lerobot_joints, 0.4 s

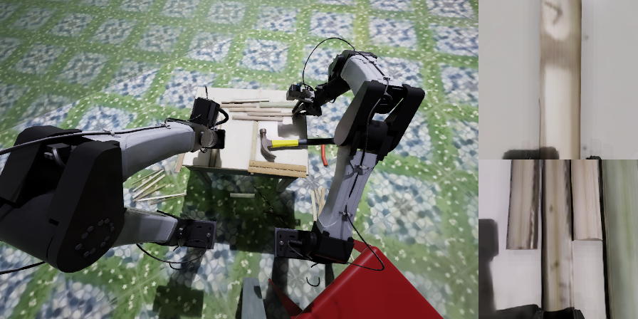R joints -8 149 128 -76 -35 -102, 478 -169 14, -3 58 -81, 100 4 -1, 19. L joints -13 94 43 -15 -6 -12, 335 139 14, 42 0 -91, 0 -100 0, 37. Camera 60 -3 560, 34 7 -94, 9 -99 -4
{"right_j1.pos": -8.1, "right_j2.pos": 149.4, "right_j3.pos": 127.8, "right_j4.pos": -75.9, "right_j5.pos": -34.7, "right_j6.pos": -102.1, "right_grip.pos": 20, "left_j1.pos": -13.3, "left_j2.pos": 94.1, "left_j3.pos": 43.2, "left_j4.pos": -14.8, "left_j5.pos": -5.7, "left_j6.pos": -11.6, "left_grip.pos": 41}

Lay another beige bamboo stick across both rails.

{"right_j1.pos": -8.1, "right_j2.pos": 149.9, "right_j3.pos": 126.8, "right_j4.pos": -75.6, "right_j5.pos": -33.4, "right_j6.pos": -101.9, "right_grip.pos": 0, "left_j1.pos": -3.5, "left_j2.pos": 73.5, "left_j3.pos": 35.4, "left_j4.pos": -9.5, "left_j5.pos": -2.1, "left_j6.pos": -0.8, "left_grip.pos": 70}
